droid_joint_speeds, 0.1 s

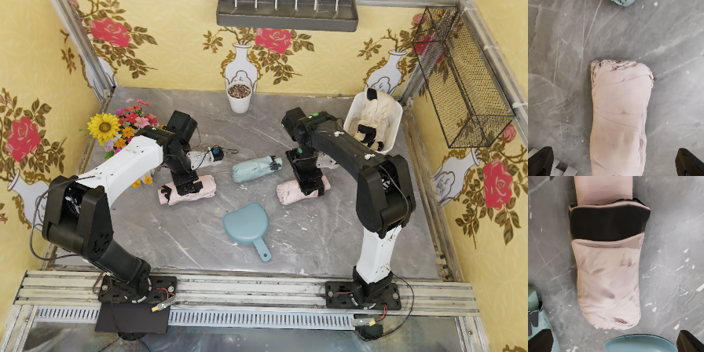R joints 29 107 88 -70 0 100, 307 -136 103, 0 0 -100, -95 -32 0, 90. L joints -20 89 66 -53 2 49, 299 187 114, 22 -12 -97, -92 -36 -16, 91. Camera -191 -14 927, 52 -1 -85, 2 -100 3

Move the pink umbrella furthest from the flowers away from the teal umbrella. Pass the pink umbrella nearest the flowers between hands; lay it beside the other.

[0.00, 0.01, -0.11, 0.04, 0.01, 0.02, 0.00, 0.00, 0.02, 0.03, -0.02, 0.01, 0.01, 0.00]
